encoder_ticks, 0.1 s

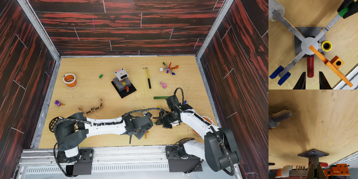R joints 17 71 31 -41 -29 110, 165 -172 46, 0 51 -86, -100 2 1, 6. L joints -74 104 66 -34 -6 -26, 127 -62 50, 19 -26 -95, -73 -68 5, 24. Camera -108 -8 936, 50 -3 -86, -3 -100 1
2239,2851,2399,1587,1714,3304,6,1209,3231,2803,1660,1976,1752,24

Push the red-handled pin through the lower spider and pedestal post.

2241,2855,2403,1595,1714,3304,0,1195,3227,2758,1618,1975,1733,25
